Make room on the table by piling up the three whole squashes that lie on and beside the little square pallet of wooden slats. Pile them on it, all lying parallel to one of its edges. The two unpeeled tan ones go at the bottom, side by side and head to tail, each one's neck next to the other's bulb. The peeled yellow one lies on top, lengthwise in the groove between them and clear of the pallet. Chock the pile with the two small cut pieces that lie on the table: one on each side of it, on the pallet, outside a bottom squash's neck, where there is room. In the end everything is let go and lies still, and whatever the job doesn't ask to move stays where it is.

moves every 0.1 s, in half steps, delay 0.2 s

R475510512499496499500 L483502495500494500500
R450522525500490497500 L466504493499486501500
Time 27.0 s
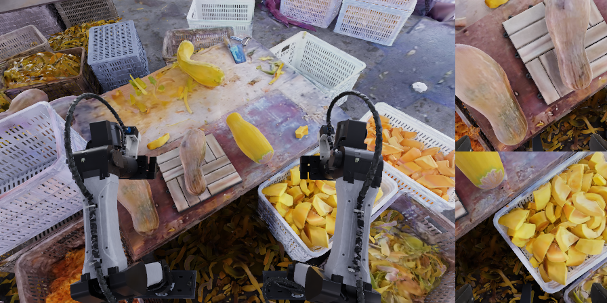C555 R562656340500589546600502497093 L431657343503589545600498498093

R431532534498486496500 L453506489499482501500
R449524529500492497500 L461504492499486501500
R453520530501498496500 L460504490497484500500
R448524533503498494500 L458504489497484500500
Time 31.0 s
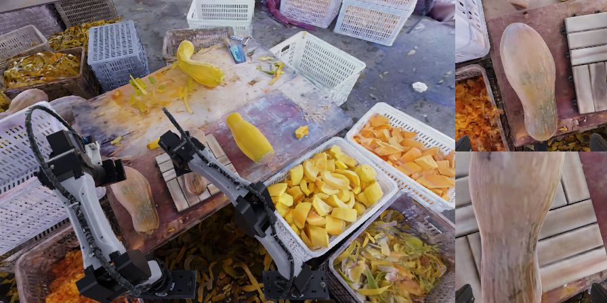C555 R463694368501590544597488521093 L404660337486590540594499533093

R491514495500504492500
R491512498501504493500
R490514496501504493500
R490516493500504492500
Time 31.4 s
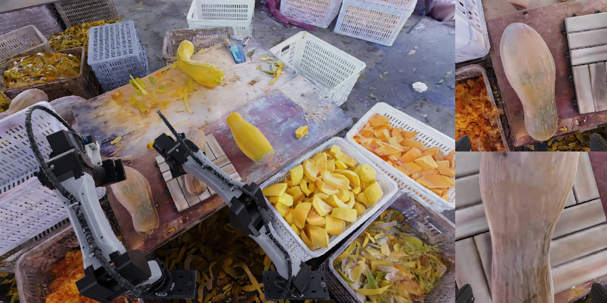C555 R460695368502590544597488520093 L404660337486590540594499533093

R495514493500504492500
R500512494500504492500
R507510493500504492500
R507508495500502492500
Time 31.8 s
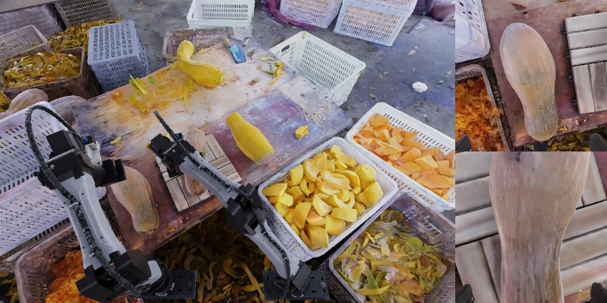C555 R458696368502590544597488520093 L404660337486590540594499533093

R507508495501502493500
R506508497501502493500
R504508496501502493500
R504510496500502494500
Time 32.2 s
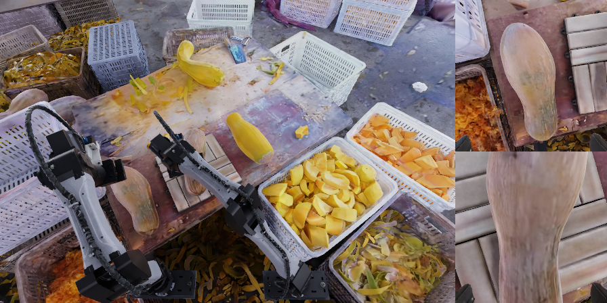C555 R458696368503589545597487519093 L404660337486590540594499533093

R503506497
hold
R501496501
hold
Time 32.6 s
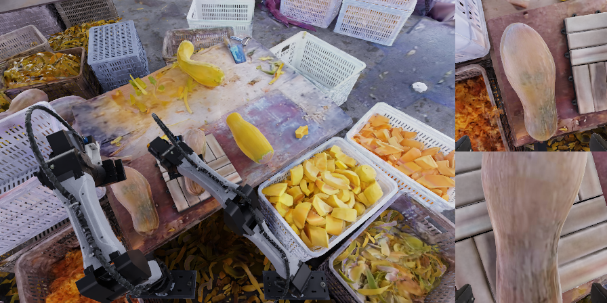C555 R459698367506589544597484519093 L404660337486590540594499533093

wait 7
R498524514499500499500
R496548528497500497500
R496556531497500494500
R497568530495498493500
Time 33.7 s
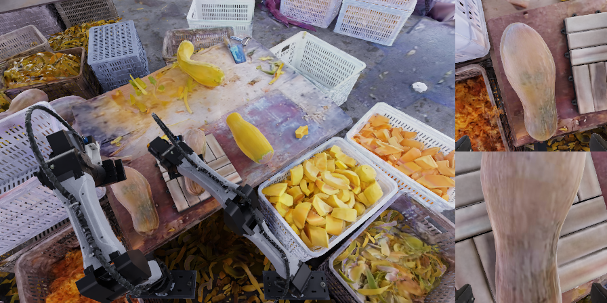C555 R458698368506589545597484518093 L404660337486590540594499533093

R503562530495498493500
R505548529
R503536527
R501532523
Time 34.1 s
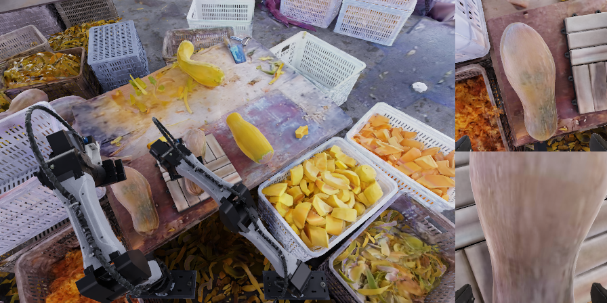C555 R458707371509590542597481518093 L404660337486591540594499533093

R501536520
R502540515
R505540515
R505542515
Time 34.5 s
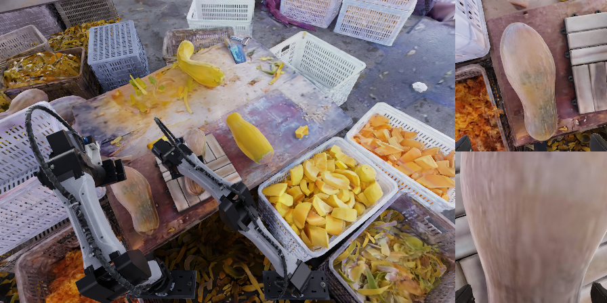C555 R457710374508590544597482518093 L404660337486591540594499533093

R506544514496498496500
R503538514
R503534511
R502524510
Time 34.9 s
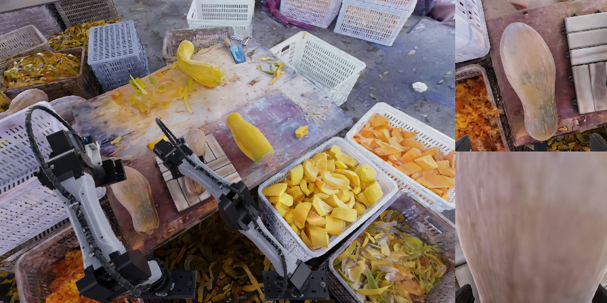C555 R458713375509590543597482518093 L404660337486591540594499533093

R500514508
R500510508
R500510508
R502510507
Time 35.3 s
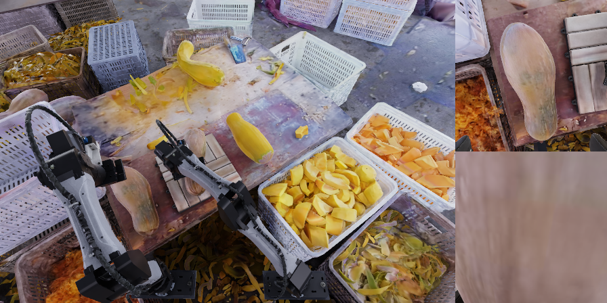C555 R458715375510590543596481518093 L404660337486591540594499533093

R500512503
R499508499
R497504497
R497502497
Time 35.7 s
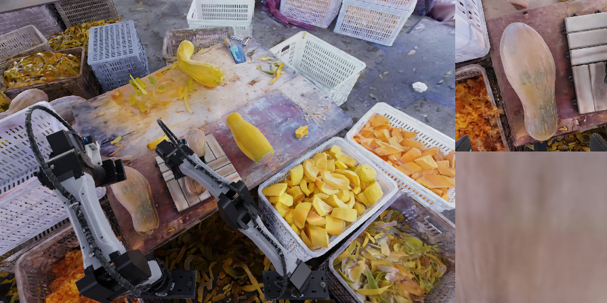C555 R458716377510590543596481519093 L404660337486591540594499533093

R500502497
hold
hold
hold
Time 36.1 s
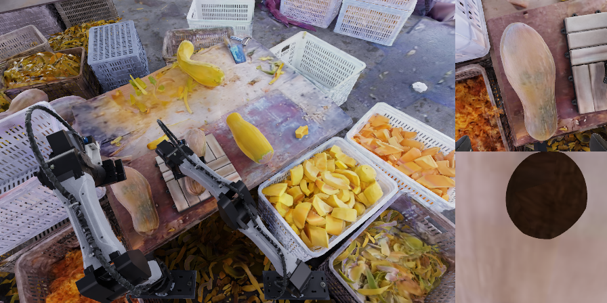C555 R458716377509590542596481519093 L404660337486591540594499533093

R501500499499500499462
R501500499499500499462
R496500499499500501476
R496500499499500501475
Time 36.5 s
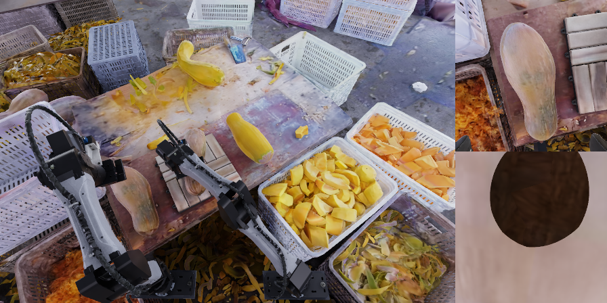C555 R459716377511590542596480519081 L404660337486591540594499533093

R496500499499500501475
R499456499505496507490
R500410497510494512490
R500414497512494511490
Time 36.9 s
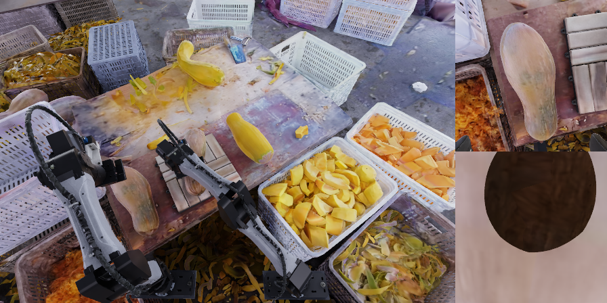C555 R459716377511590542596480519081 L404660337486591540594499533093

R501416499510494509490
R503416500510496509490
R503416500510496507490
R500416500510496507490
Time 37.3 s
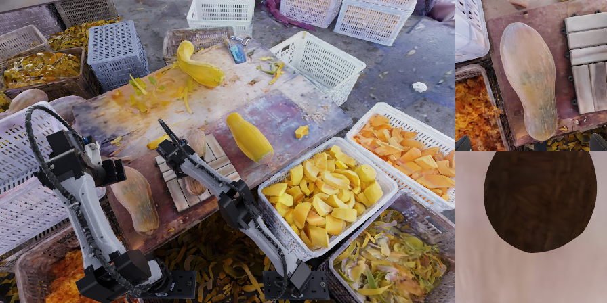C555 R459716377509590542596481519081 L404660337486591540594499533093

R501416501512496508490
R499416501510498509490
R499418501512500511490
R497420500512500511490
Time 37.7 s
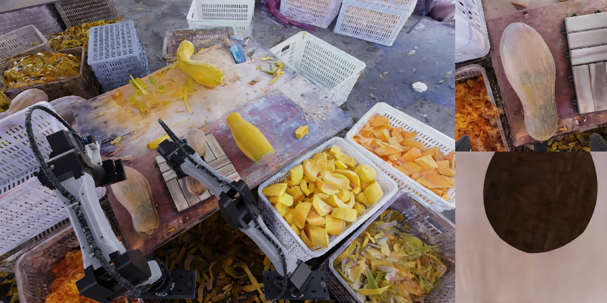C555 R460716377509591541596481521081 L404660337486591540594499533093

R496422502513500509490
R495428506514502508490
R492434517519504509490
R487440529523504510490
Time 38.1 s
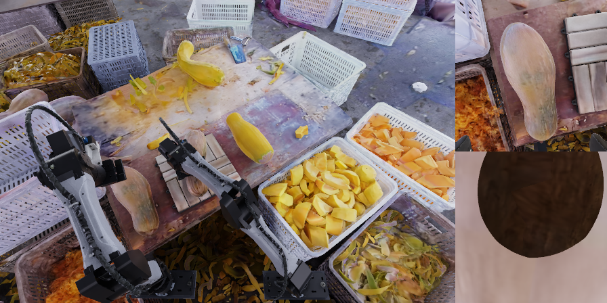C555 R461714373509593536595481524081 L404660337486591540594499533093

R486444536525506512490
R485448537525506512490
R485452537525506512490
R487456537523506510490
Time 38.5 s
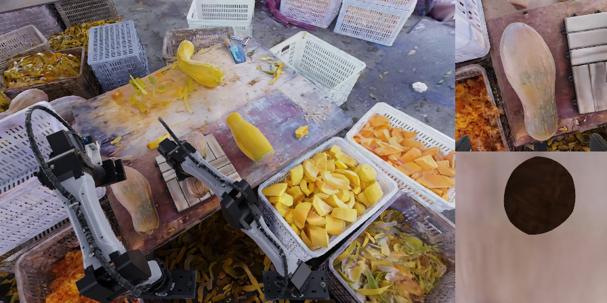C555 R461712372509593535595481525081 L404660337486591540594499533093

R487458537523506510490
R489460536522506509490
R490466534520504508490
R493474529517504505490
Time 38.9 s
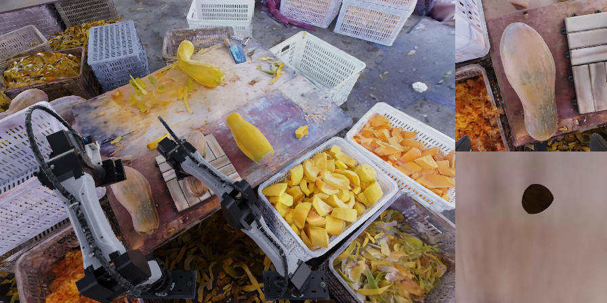C555 R460710373507592538596483523081 L404660337486591540594499533093

R497486519511502502490
R500498511506502500490
R503508506
R504510504
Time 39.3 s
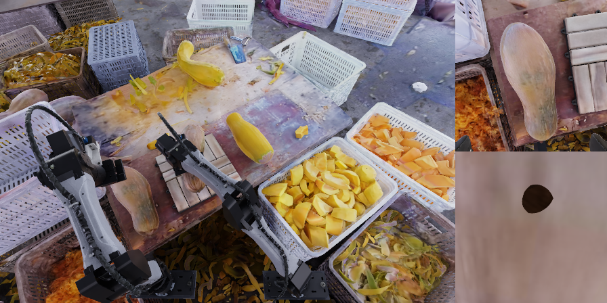C555 R459706376504590544597485521081 L404660337486591540594499533093

R504510504
R504510504
R504510504
R504510504
R504510504
R503510503
R503508503
R504506501500484494490
R506502503498470493490
R506498497498456490490
R507486493498448493490
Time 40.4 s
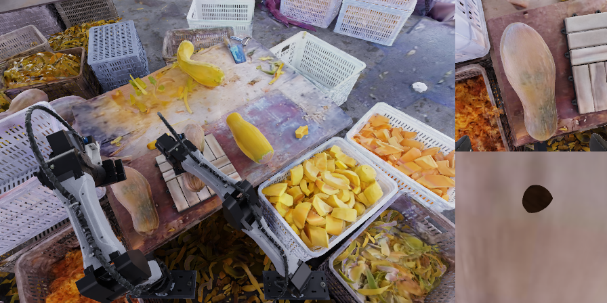C555 R459707376504589545595483525081 L404660337486591540594499533093

R504472493499444499490
R498462493497442506490
R488456495499440510490
R481460494499438513490
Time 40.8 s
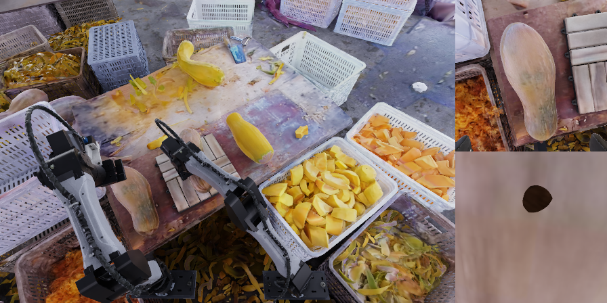C555 R463709374504590542586475544081 L404660337486591540594499533093

R475468488496436513490
R472476483492434514490
R471482479491434516490
R468484476489434517490
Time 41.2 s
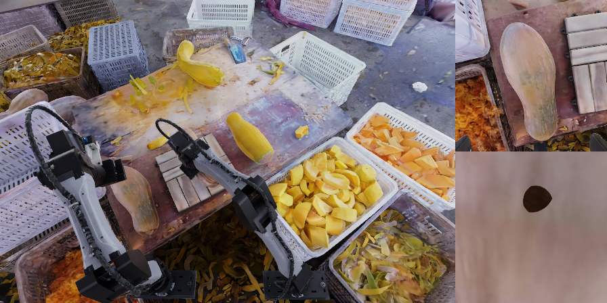C555 R467704375498590543569471566081 L404660337486591540594499533093

R466482475490432520490
R461476475487432523490
R456472474487432526490
R455470472486430528490
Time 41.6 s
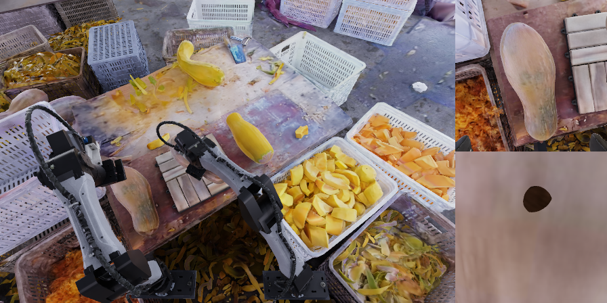C555 R471705374494592538549470582081 L404660337486591540594499533093

R453468465484430529490
R452468461481428529490
R451466455479428529490
R451464453477426531490
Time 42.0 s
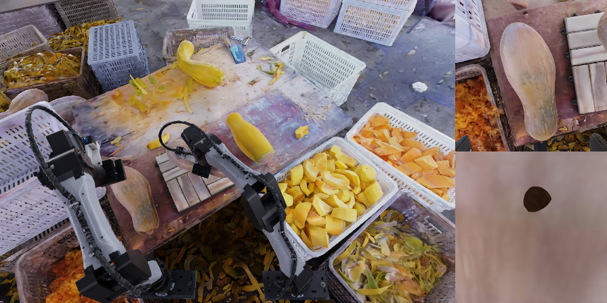C555 R473704376490593535526469591081 L404660337486591540594499533093

R447462448475426534490
R441464449473426535490
R438472446470426535490
R438484440465424535490
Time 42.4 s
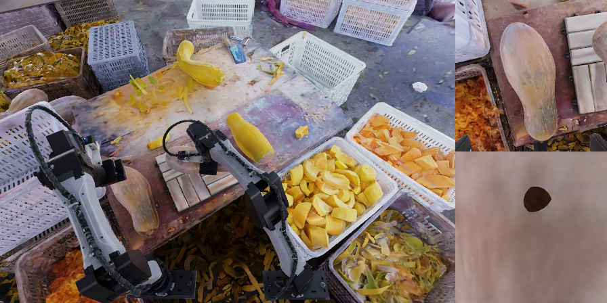C555 R477701376488595530500469595081 L404660337486591540594499533093

R436502433460424534490
R440526426453424530490
R441550419447424528490
R443566415442424525490
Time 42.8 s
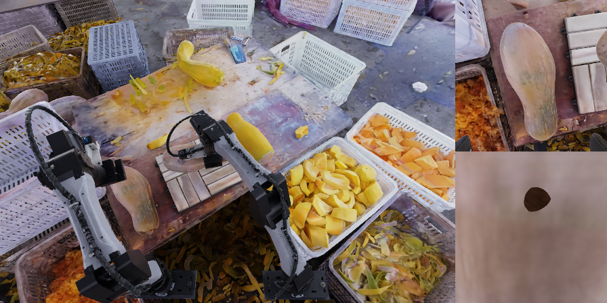C555 R478691378483593532474465590081 L404660337486591540594499533093

R444572408439426525490
R446568402436426525490
R443558402436442531490
R438550402438458535490
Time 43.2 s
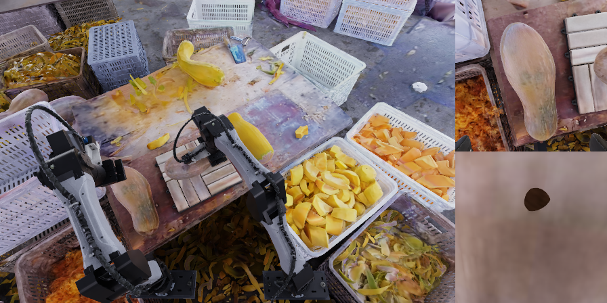C555 R480693379486596525447471580081 L404660337486591540594499533093

R436548401437472539490
R435548402435480541490
R435548402435482541490
R435548402432484541490
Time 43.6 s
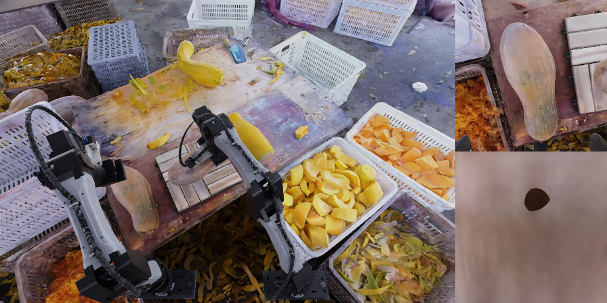C555 R480693379486596524438473574081 L404660337486591540594499533093

R435548402434484540490
R437542406437486539490
R438524411445486539490
R439498419454488542490
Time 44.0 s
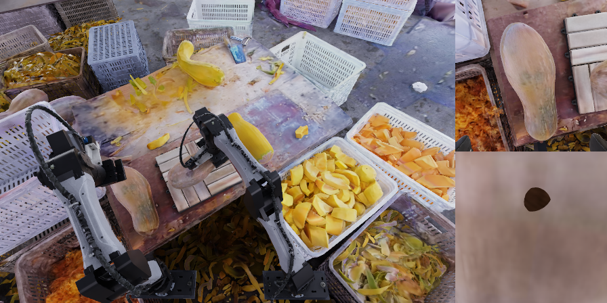C555 R480700377486598515437480575081 L404660337486591540594499533093

R439478428462490544490
R438478429464490543490
R441478435465490541490
R445476441469492540490
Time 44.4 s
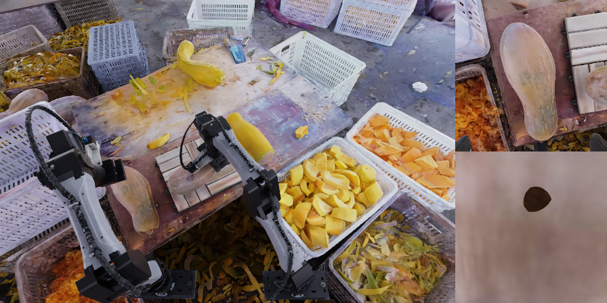C555 R479702374485599508437484576081 L404660337486591540594499533093

R448476450473494538490
R449476458477494536490
R452472464480494533490
R453468471484494532490
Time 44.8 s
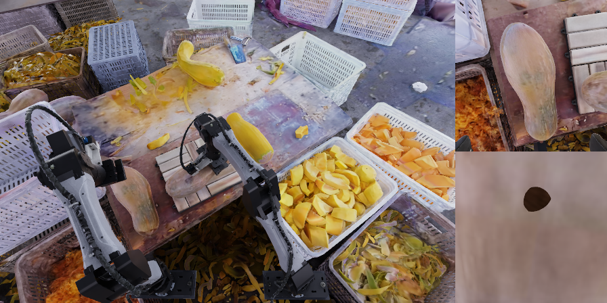C555 R478704370482598501437488577081 L404660337486591540594499533093

R456468474487496529490
R462468476488496527490
R467470480491496524490
R470472483492496523490
